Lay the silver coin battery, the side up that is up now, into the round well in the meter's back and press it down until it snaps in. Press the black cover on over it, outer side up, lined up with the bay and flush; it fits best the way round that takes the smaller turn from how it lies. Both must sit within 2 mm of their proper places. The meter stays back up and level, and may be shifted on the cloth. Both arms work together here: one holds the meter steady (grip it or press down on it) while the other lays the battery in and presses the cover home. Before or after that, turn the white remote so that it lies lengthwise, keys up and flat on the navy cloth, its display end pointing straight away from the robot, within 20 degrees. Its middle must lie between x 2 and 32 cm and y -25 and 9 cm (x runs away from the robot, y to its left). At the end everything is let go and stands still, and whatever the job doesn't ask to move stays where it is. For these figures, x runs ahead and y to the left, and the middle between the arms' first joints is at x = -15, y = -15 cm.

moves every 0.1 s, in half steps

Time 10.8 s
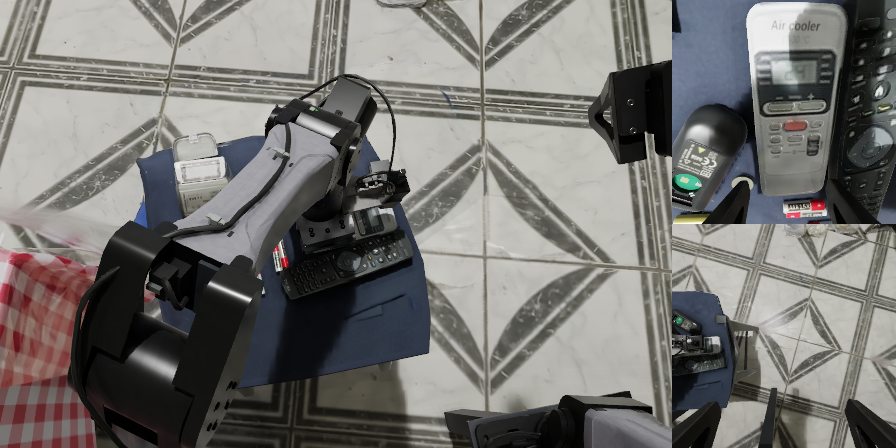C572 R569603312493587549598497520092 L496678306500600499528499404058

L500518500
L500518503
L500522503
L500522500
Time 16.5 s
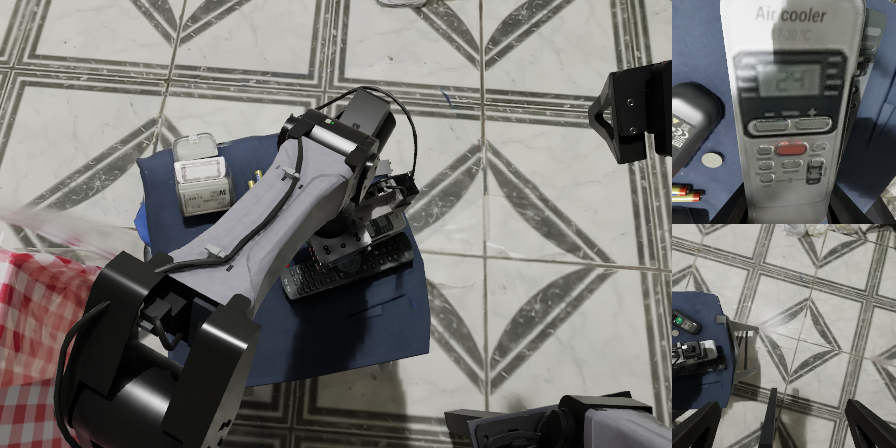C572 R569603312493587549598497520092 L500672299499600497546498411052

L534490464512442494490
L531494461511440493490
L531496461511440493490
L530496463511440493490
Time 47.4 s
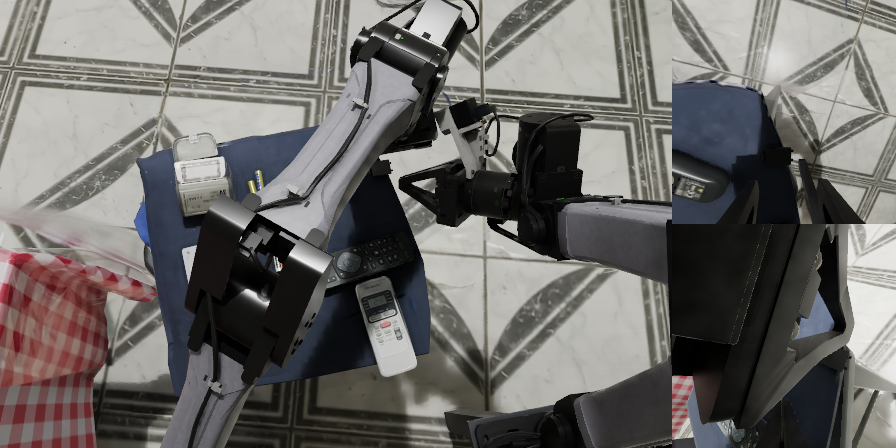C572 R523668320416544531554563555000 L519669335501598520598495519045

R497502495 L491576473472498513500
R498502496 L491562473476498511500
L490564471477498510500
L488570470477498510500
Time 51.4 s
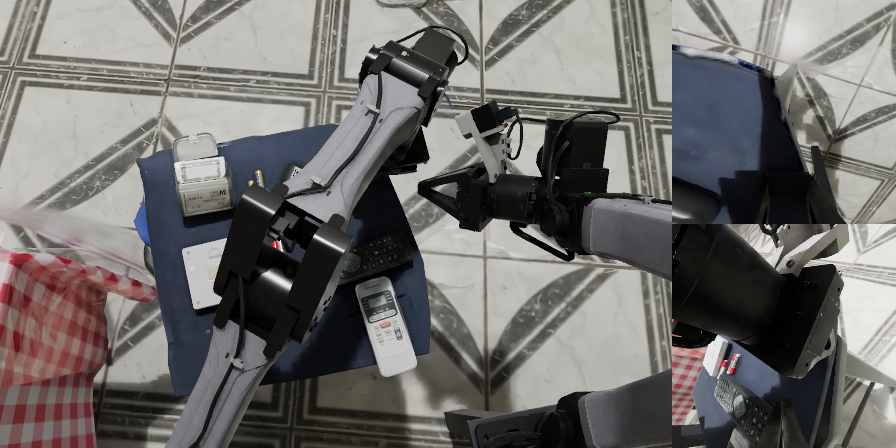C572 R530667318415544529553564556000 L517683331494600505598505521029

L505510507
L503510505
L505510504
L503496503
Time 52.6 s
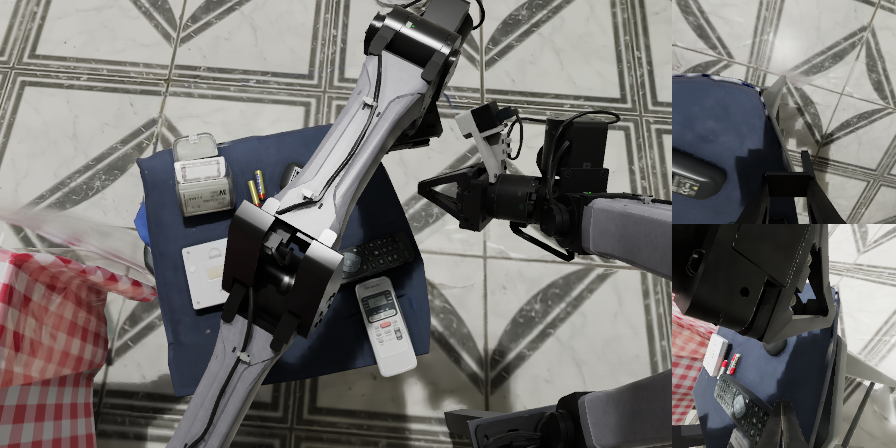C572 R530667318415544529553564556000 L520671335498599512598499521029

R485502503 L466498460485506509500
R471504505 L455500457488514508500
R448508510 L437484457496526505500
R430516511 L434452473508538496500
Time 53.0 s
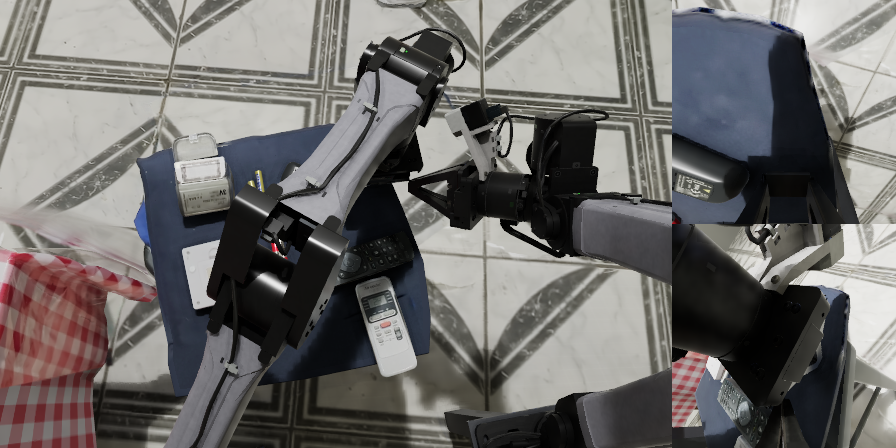C572 R525666318414543528551564557000 L512680325490599499598510515029

R438520514 L442436492515538491500
R440518521503508497500 L446444490513542490500
R440518524500510497500 L437464486511546493500
R443518523500510497500 L432474479507540495500
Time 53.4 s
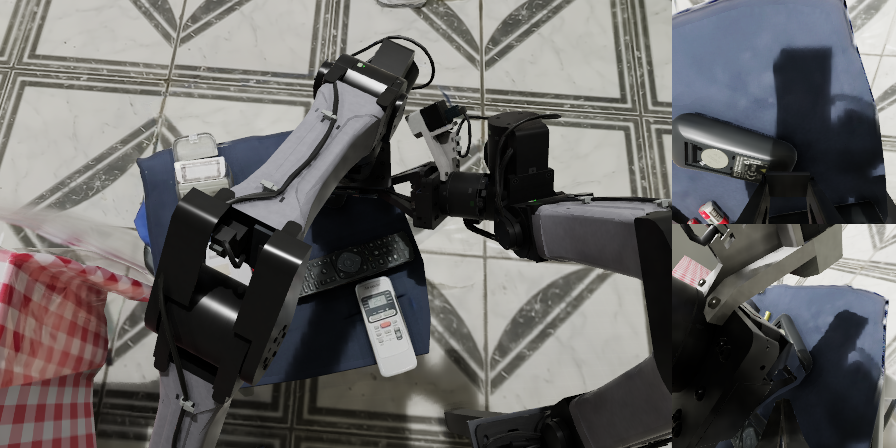C572 R514668318414543526550565558000 L503677320492600502600508498029

R439516525501510498500 L428472481507542495500
R436514528503512497500 L430468482509544495500
R440514526503510497500 L437466483509542495500
R449512526503510497500 L444466483508538496500
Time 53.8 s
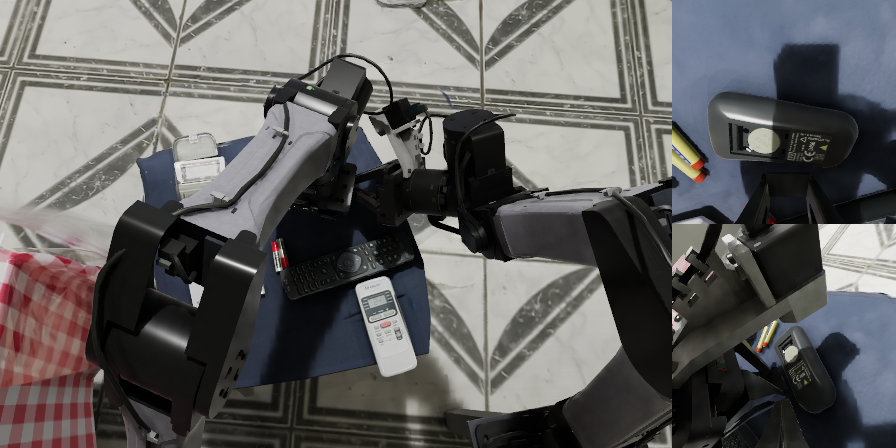C572 R503669320414544525550565558000 L492678314493600503598508481029

R457512525503512497500 L450470488508534496500
R474512520503512497500 L467470494508526496500
R486512514503510497500 L480468499505518497500
R497512513501508498500 L490466502505512497500
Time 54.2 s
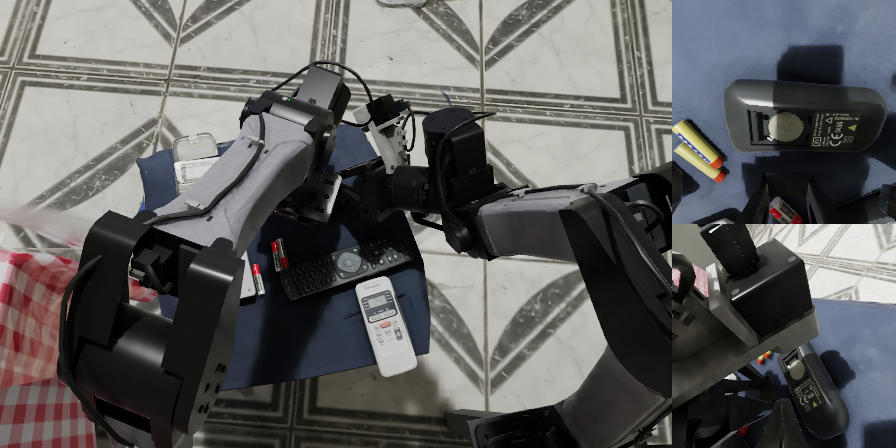C572 R499670321414544527551565557000 L488678313493600504595508471029

R498512512501508498500 L492466501505508497500
R500526510501506498500 L492466501505506497500
R500534510503506497500 L492466501505504497500
R499532507503506497500 L491470498
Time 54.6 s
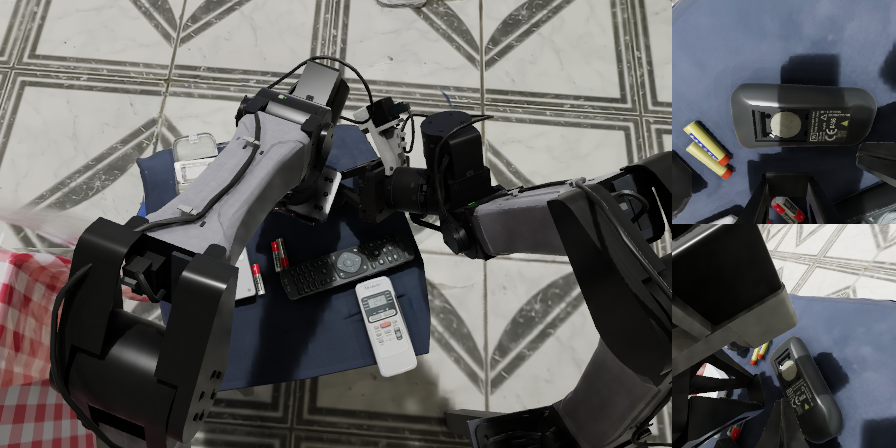C572 R499673322415544528552565556000 L488675314494600507595508469029

R499528504 L493482497
R499524504 L495498493
R500528500 L496506492
R500530497 L498506493
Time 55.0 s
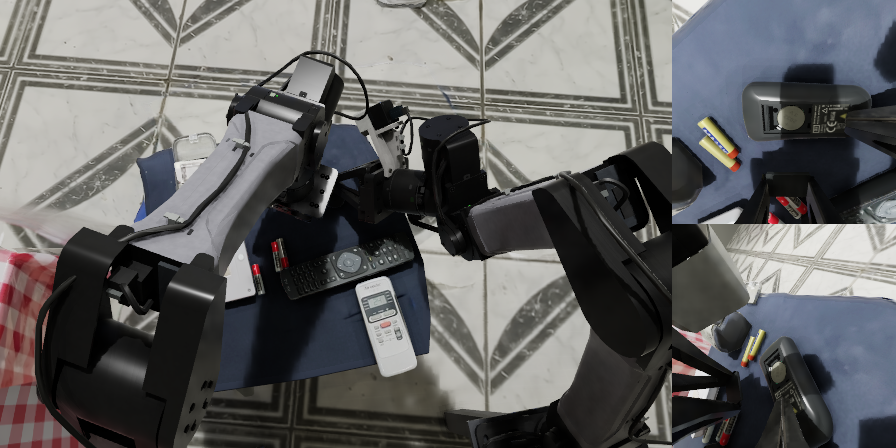C572 R499675323415544529552564556000 L487674314495600509595507468029

R501528496 L498504496
R504528495 L500502497
R505528494 L500502497
R503522493 L500502497
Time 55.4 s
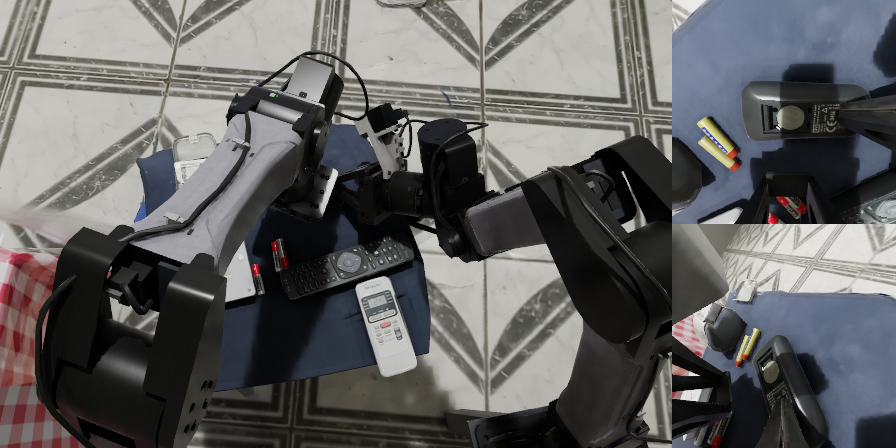C572 R499677323415543530552564557000 L487674314495600509595507468029

R503520493 L500502497
R505520491 L500502497
R505520491
R505518491
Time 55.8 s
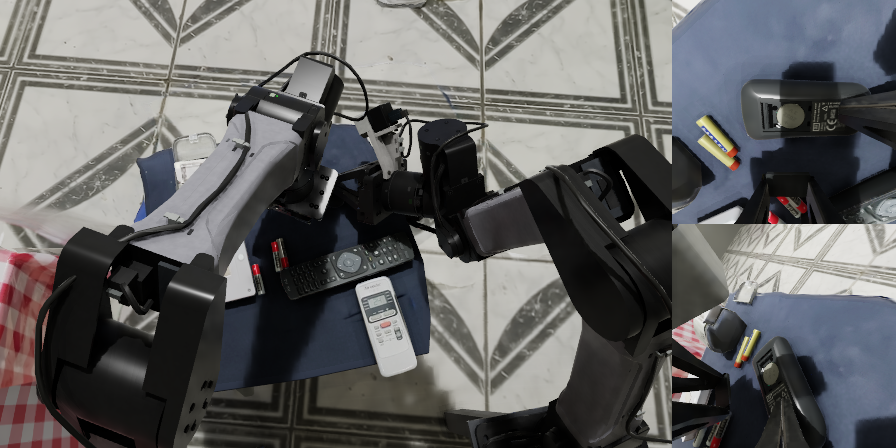C572 R499677324415543530552563557000 L487674314495600508595507468029

R506520489
R506518489
R506518489495502496500
R503518490493500497500
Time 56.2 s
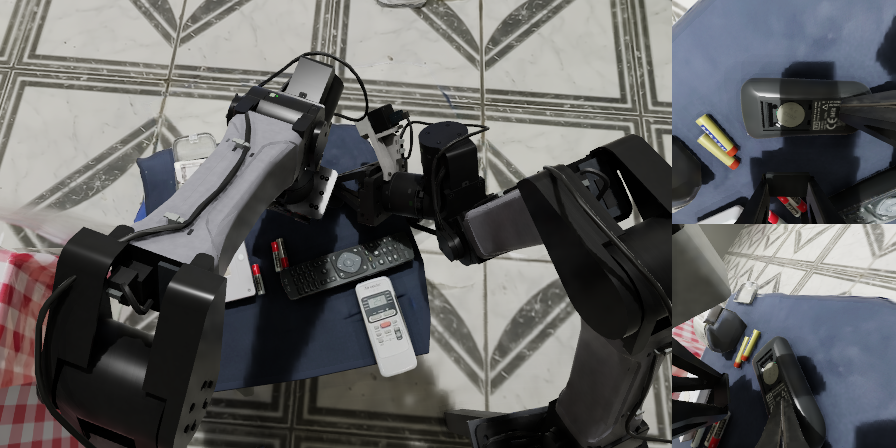C572 R499677324415542531552563558000 L487674313495600508595507468029

R503518490493500497500
R503516490493500497500
R503516490493500497500
R503514490493500497500
R503514490494500498500
R503514490494500498500
R503514490494500498500
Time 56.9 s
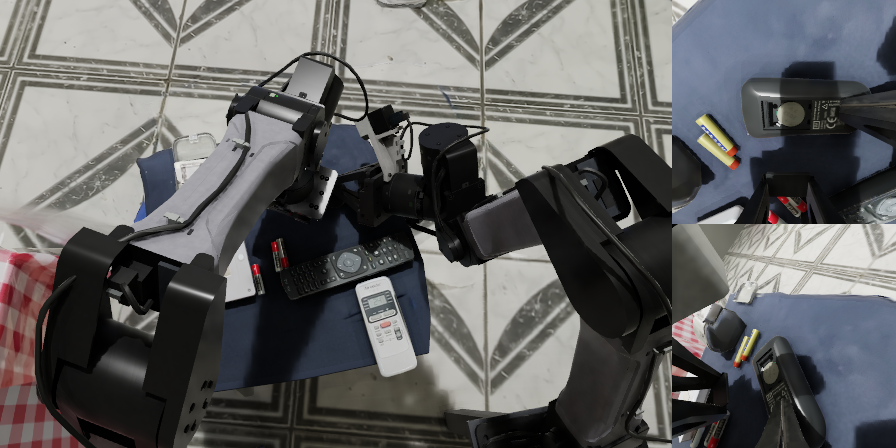C572 R499678323415542531552563558000 L487674313495600508595507468029

R503514493495500496500
R503514493495500496500
R503512493495500496500
R502510494
R502510494
R502510494
R502510494
R502510494
R502510494
R502508494
R502508494
R502508494
R502508494
R502508494 L502502510
R502508494 L505502519500500503500
R502508494 L509504533501500506500
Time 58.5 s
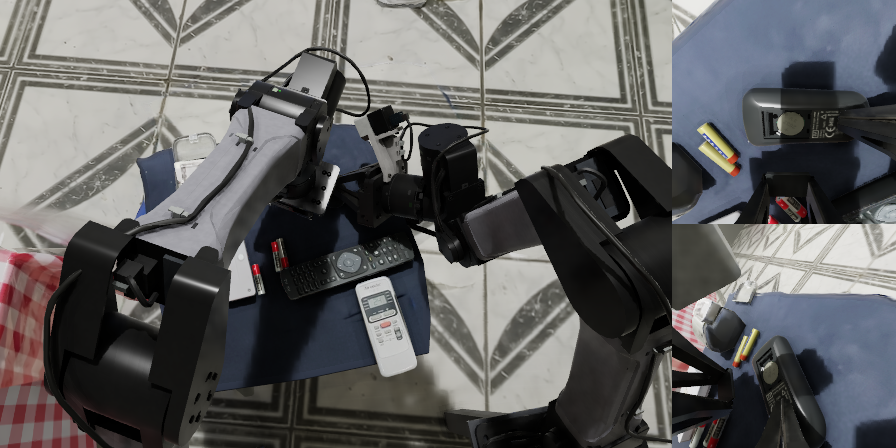C572 R499678323415542531552563558000 L488674316495600508595507468028

R502508494 L511504537501498508500
R502508494 L507504529501498508500
R502508494 L502504520500498510500
R502508494 L502502514500500510500
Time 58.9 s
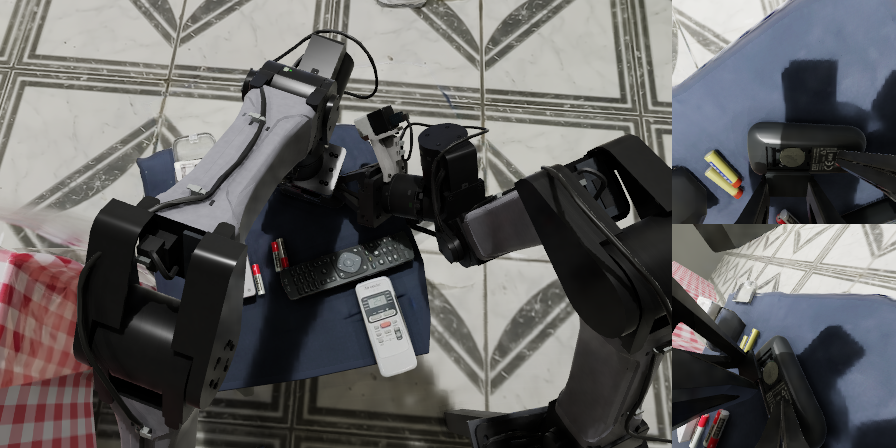C572 R499678323415542531552563558000 L490675322494599509595508470028

R502508494 L501502508500502510500
R502508494 L499508502499502507500
R502508494 L497514497499502507500
R502508494 L497516497499502507500
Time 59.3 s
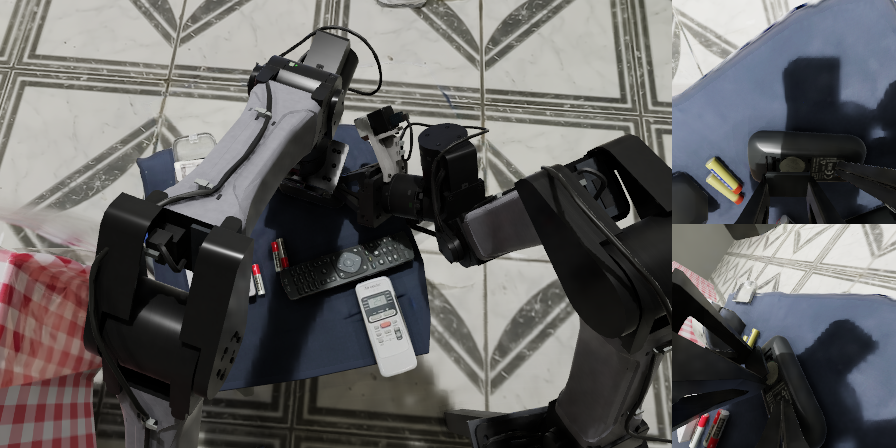C572 R499678323415542531552563558000 L490676323493599509595509470028

R502508494 L497520497501500506500
R502508494 L497522500
R502508494 L499524502
R502508494 L498522499
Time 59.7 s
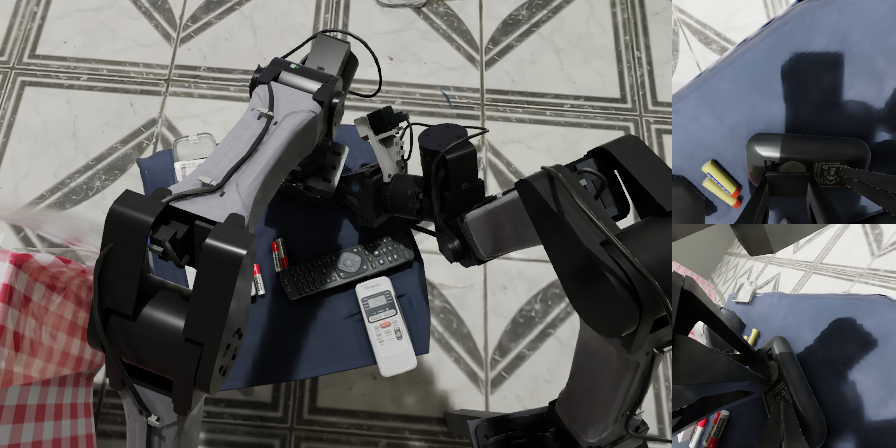C572 R499678323415542531552563558000 L490677323493599508595509470028

R502508494 L498520499
R502508494 L498516499
R502508494 L497516497
R502508494 L497516497
R502508494 L497514497
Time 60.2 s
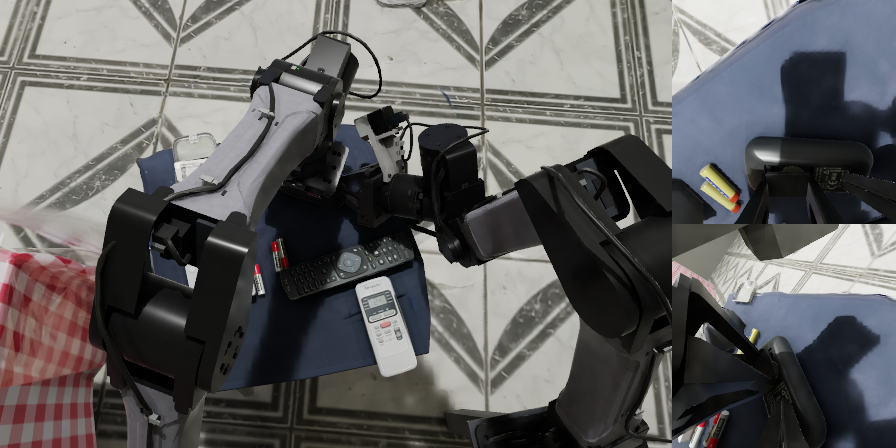C572 R499678323415542531552563558000 L490678324492599508595510470028

R502508494 L498512496
R502508494 L497512495
R502508494 L497510495
R503508497 L497510495
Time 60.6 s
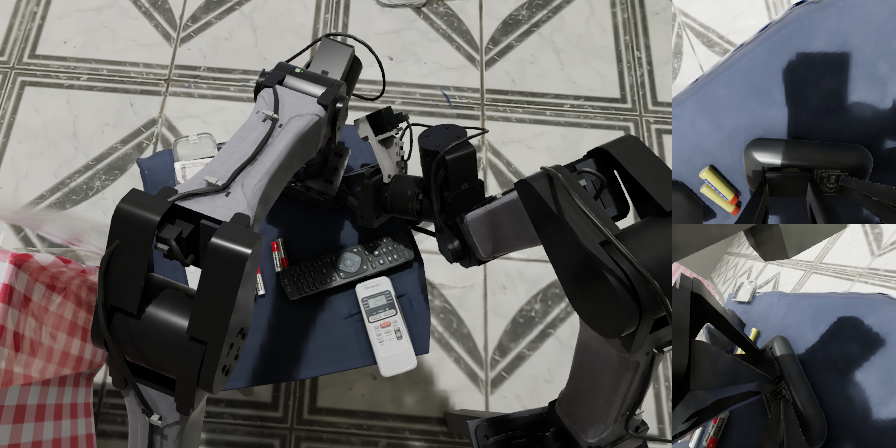C572 R499678323415542531552563558000 L490678324491599510595511470028

R503508497 L497510495
R503508497 L495510493
R503508497 L497510495
R503508497 L497510495
R503508497 L497510495
R503508497 L495510493
R503508497 L495510493497500500505
R503506497 L497510495497500500505
R503506497 L497510495
R503508497 L498510493
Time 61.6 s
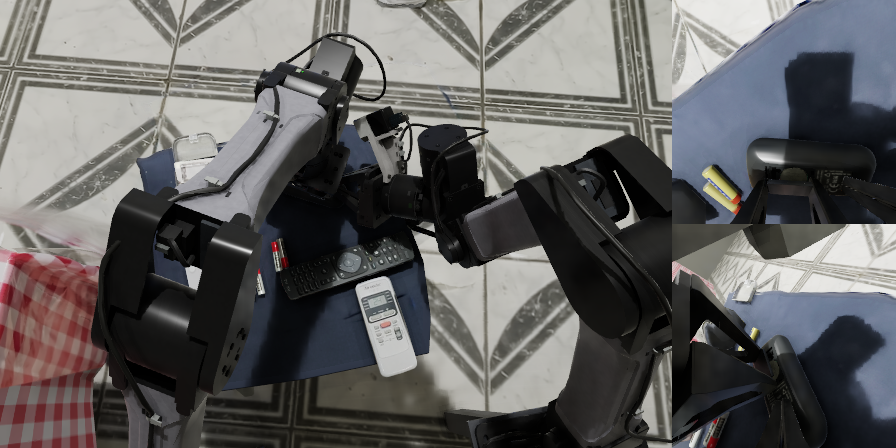C572 R499678323415542531552563558000 L490678324490599510594513470032

R503508497 L498510493
R503508497 L498510493
R503508497 L503490500500500497500
R503508497 L506472505504500495500
R503506497 L507468508505500497500
R503508497 L507464508507500495500
R503508497 L508466509507500495500
R503508497 L508466509507500495500
R503508497 L508466509507500495500
R503508497 L507466511507500495500
R503508497 L507466511507500495500
R503508497 L508466509507500495500
R503508497 L508466509507500495500
R503508497 L508468509507500495500
R503508497 L507470508505500497500
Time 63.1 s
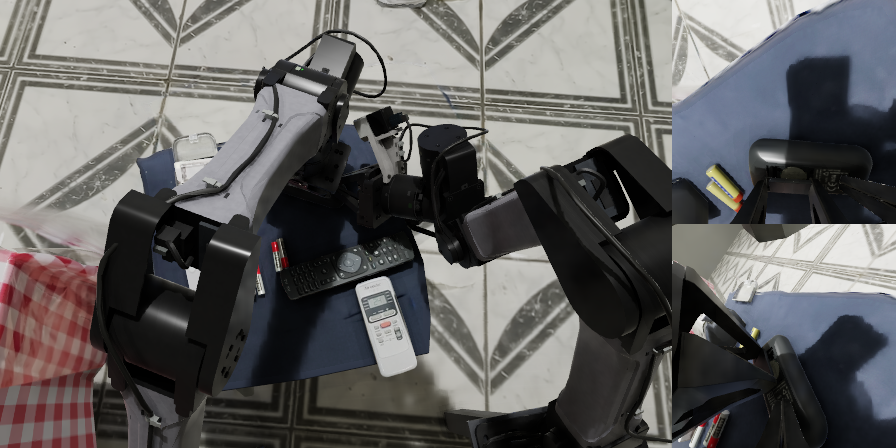C572 R499678323415542531552563558000 L490676325491599512595513470032

R503508497 L505476504
R503508497 L503486500
R503508497 L499498494
R503508497 L499504494
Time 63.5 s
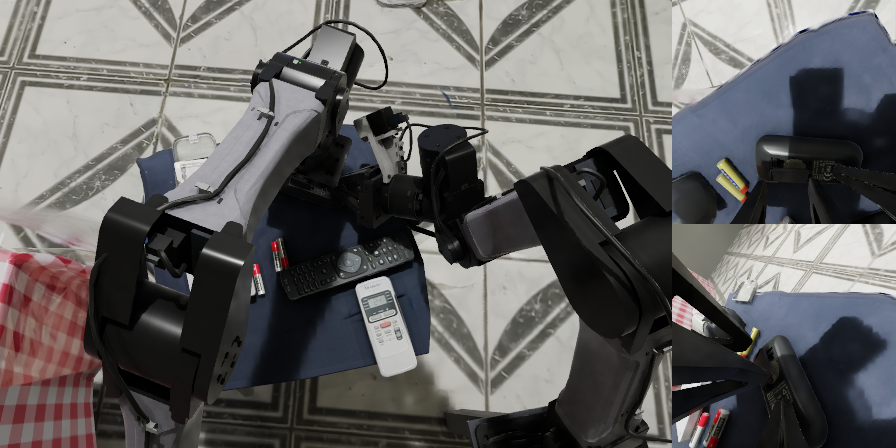C572 R499678323415542531552563558000 L490673326491599514595513470032

R503508497 L500504497
R503508497 L501504498
R503508497 L500504500
R503508497 L500504500
R503508497 L500504500
R503508497 L500504500
R503508497
R503508497 L500504500
R503508497 L503506500497502497508
R503508497 L505508497495504493508
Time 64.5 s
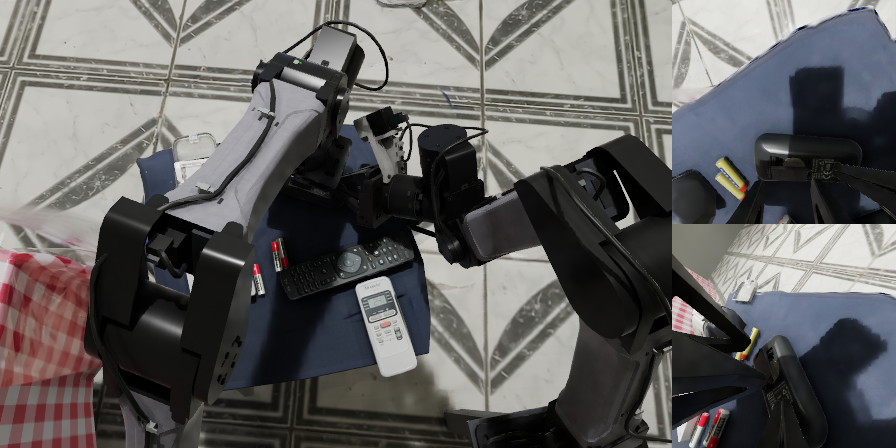C572 R499678323415542531552563558000 L491673325492599513595512470038

R503508497 L505508497495504493500
R503508497 L503508497495504496500
R503508497 L498508499497504497500
R503508497 L497508500
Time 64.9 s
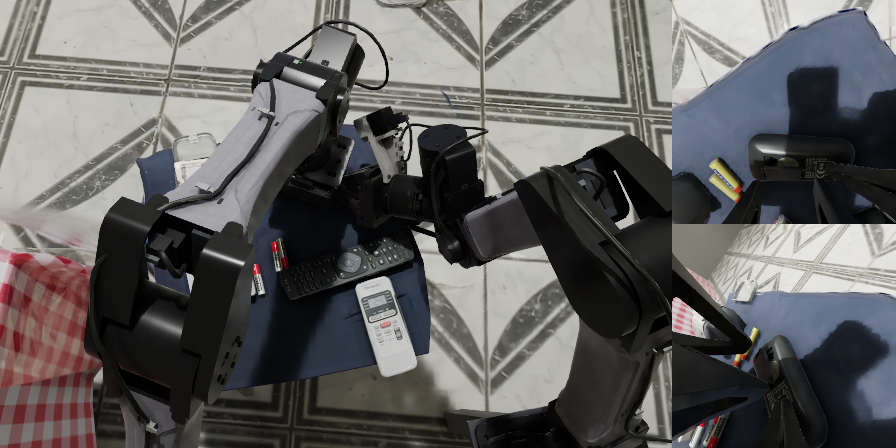C572 R499678323415542531552563558000 L492673325494599512595510470040

R503508497 L496512499496504499500
R503508497 L495518496494504501500
R503508497 L495522496493504502500
R503508497 L497526495493504502500
R503508497 L494528495490504502500
R503508497 L495532493490504502500
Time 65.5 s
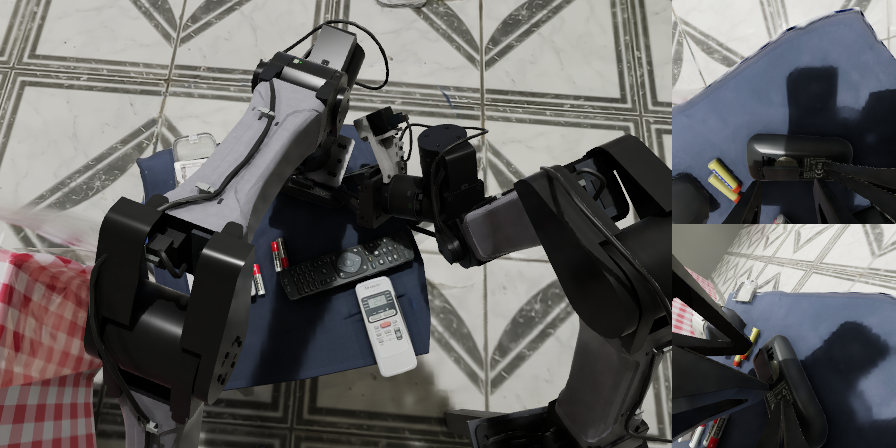C572 R499678323415542531552563558000 L492673325494599512595509470040

R503508497 L495532493490504502500
R503508497 L493534492490504502500
R503508497 L493532492490504502500
R503508497 L495532493492504504500
R503508497 L495530493492504504500
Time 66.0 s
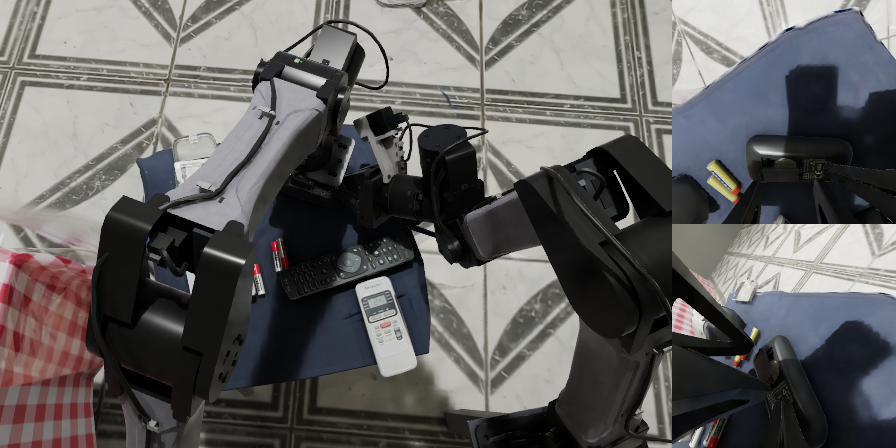C572 R499678323415542531552563558000 L492674325494599511595509469040

R503508497 L493530492492504504500
R503508497 L494526495493502502500
R503508497 L495514496
R503508497 L497504497
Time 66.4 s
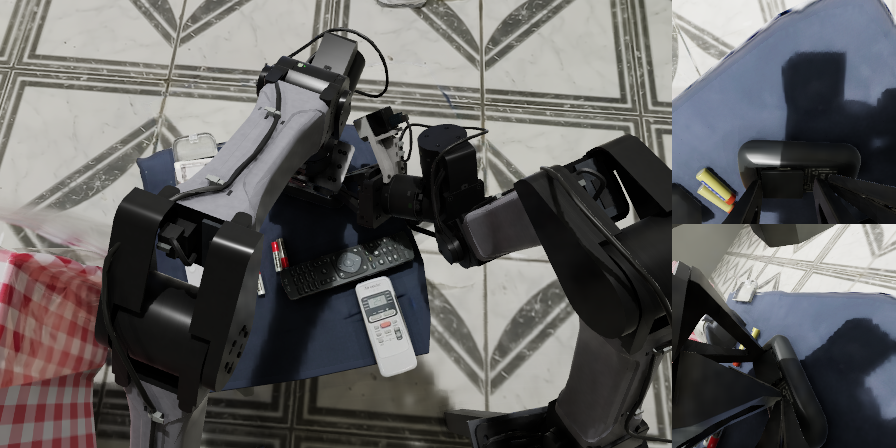C572 R499678323415542531552563558000 L492677324493599508594509467040

R503508497
R503508497
R503508497
R503508497
R503508497
R503508497
R503508497
R503508497
R503508497
R503508497
R503508497
R503508497 L500488503503500500500
R503508497 L502478507506500499500
R503508497 L502474507507500498500
R503508497 L502472507507500498500
R503508497 L502472507507500498500
R503508497 L502472507507500498500
R503508497 L502472507507500498500
R503508497 L502472507507500498500
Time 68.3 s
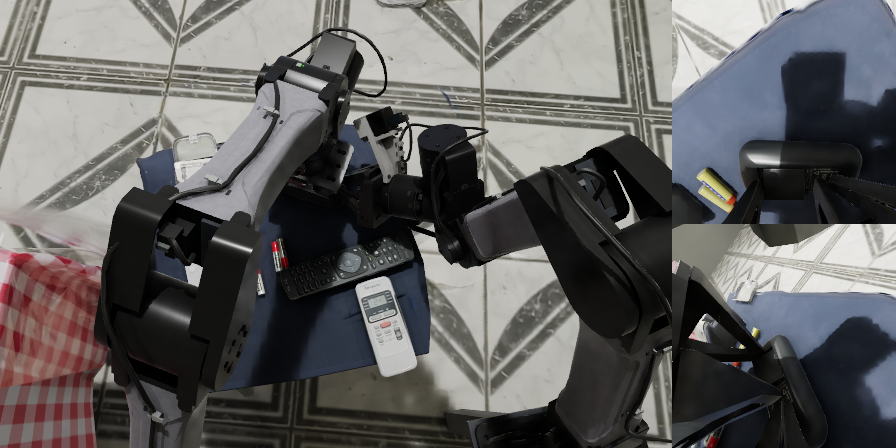C572 R499678323415542531552563558000 L491677324493599509594509468040

R503508497 L502474507507500498500
R503508497 L503476505507500498500
R503508497 L502484504
R503508497 L502496501
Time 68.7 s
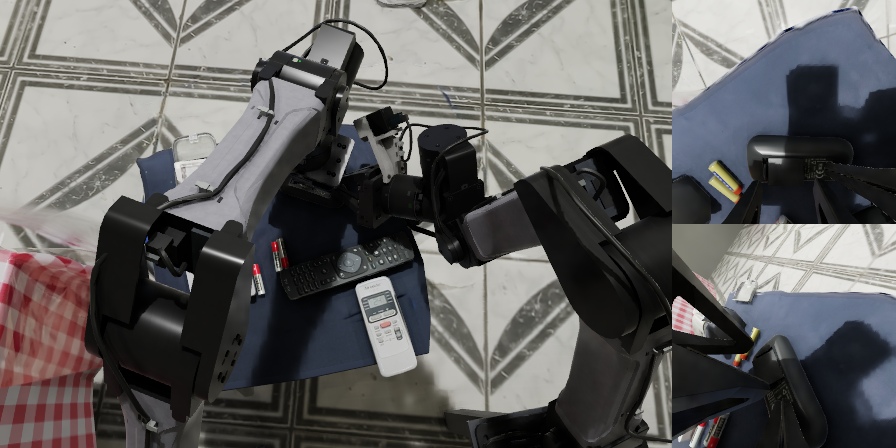C572 R499678323415542531552563558000 L492673325495599512594509468040

R503508497
R503508497 L500506500
R503508497 L500506500
R503508497 L500506500
R503508497 L500506500
R503508497 L500506500
R503508497 L500506500
R503508497 L500506500
R503508497 L500506500
R503508497 L495508496497500497470
R503508497 L491512495495500496470
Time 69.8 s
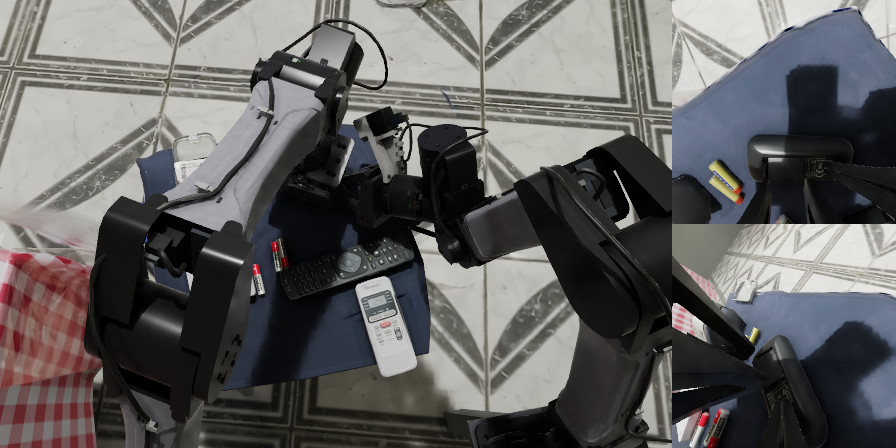C572 R499678323415542531552563558000 L492673325495599511594509468019

R503508497 L491512495495500496484
R503508497 L494506498
R503508497 L500512497496502499500
R503508497 L501520496
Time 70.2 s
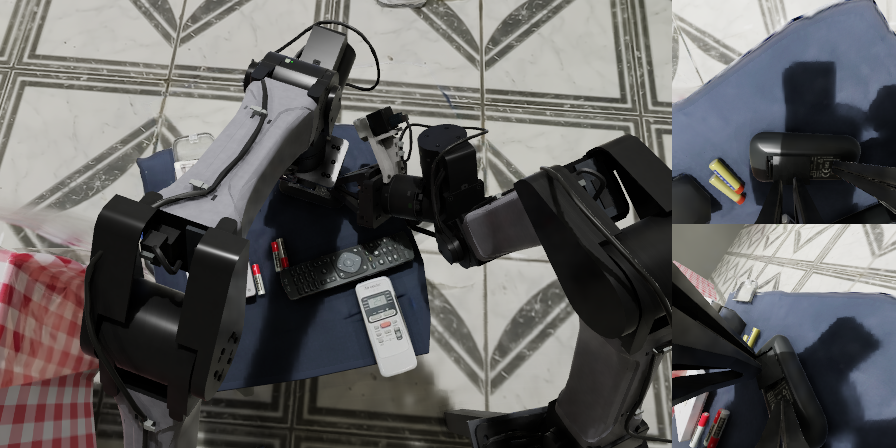C572 R499678323415542531552563558000 L490674324495599510595507469010

R503508497 L501528496494502501500
R503508497 L501534493492502501500
R503508497 L501540493490502502500
R503508497 L499546492489502501500
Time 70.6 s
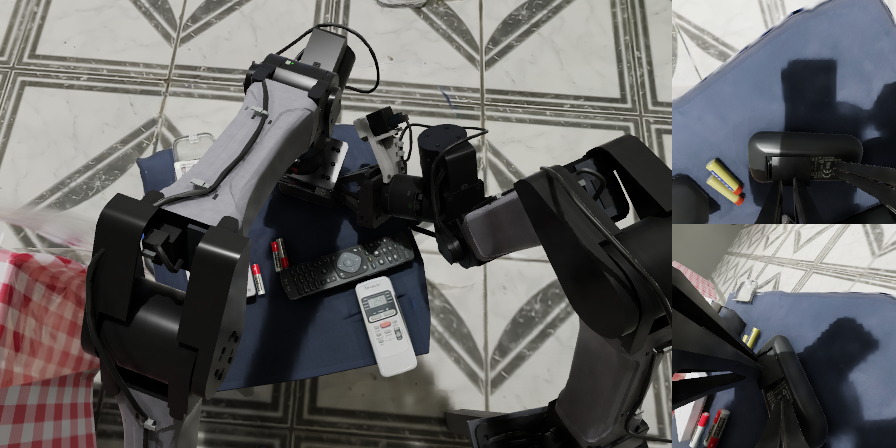C572 R499678323415542531552563558000 L490675324495600509595507469010

R503508497 L501544493490502502500
R503508497 L501534496492502501500
R503508497 L501528496494502501500
R503508497 L501528496494502501500
R503508497 L501528496494502501500
R504508498 L501528496494502501500
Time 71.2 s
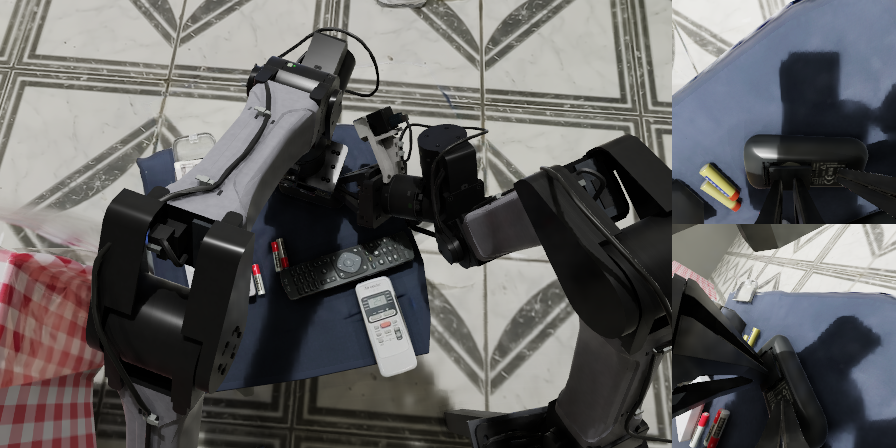C572 R499678323415542531552563558000 L490677323495600507595507469010

R504508498 L501526496494502501500
R503508497 L501522496494502501500
R503508497 L501516496
R504508498 L501516496
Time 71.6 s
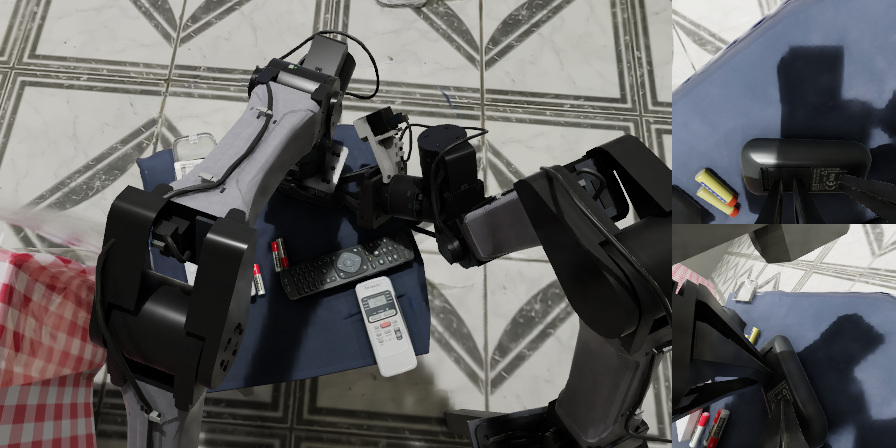C572 R499678323415542531552563558000 L490678323495600507594507468010

R504508498 L501502496
R503508497 L501490496
R504498498 L499462494
R504488498 L498432493
R504486498 L496426492
R510460498 L483422471500500500530
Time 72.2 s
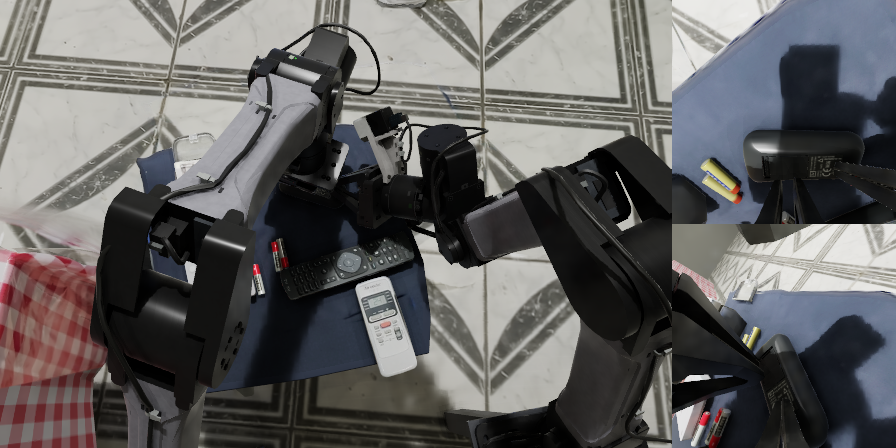C572 R499678322415543530552563557000 L490676322494600504594507467017

R515440497 L471424453503498500530
R516430500 L466424447503498500516
R526422513509500505500 L473422463507498498500
R527410530520500511500 L482430481510500498500
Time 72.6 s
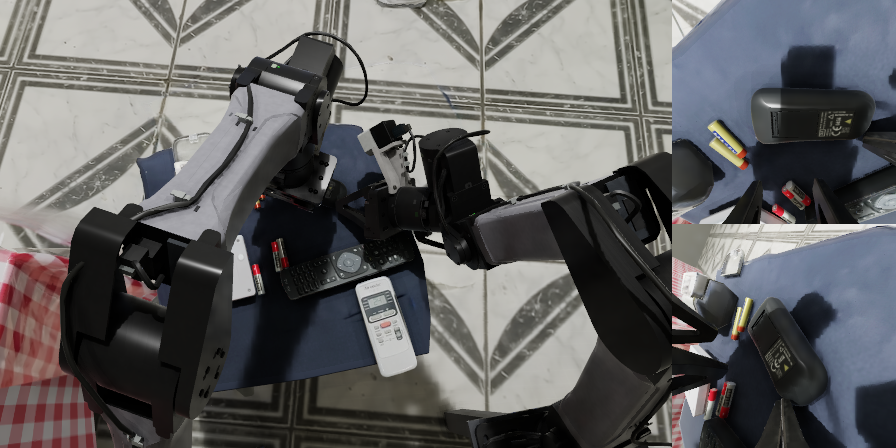C572 R503680316419554524558567546000 L486672316494600502594507467039

R527400540529498515500 L488444483508500499500
R519392546535496518500 L490450484507500498500
R509390543538494520500 L490448490510500498500
R503392541538492520500 L492444494510498498500
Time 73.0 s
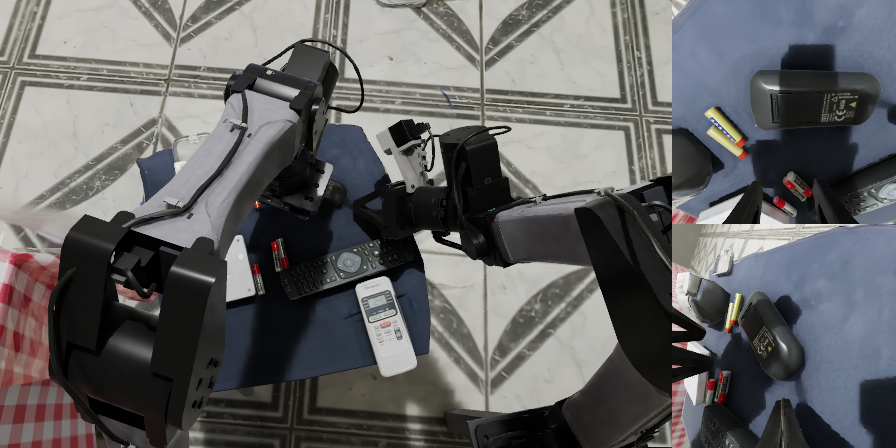C572 R509679315421556524560567543000 L485672313493600500594506467039

R497396542538492520500 L493444499512498497500
R497396546538492520500 L496446502512498497500
R499394546539494521500 L496448502510498498500
R502392548539494521500 L497448503512498497500
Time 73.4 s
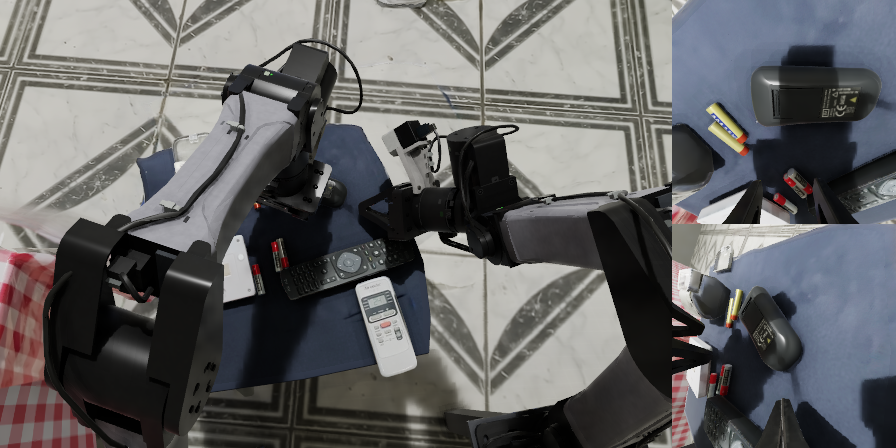C572 R511678315421557523560567543000 L485671313493600500594506467039

R502392548539494521500 L496448505512498497500
R495396547539494521500 L496452502510498498500
R491398547541494520500 L497466500506498499500
R488400547541494520500 L497486497
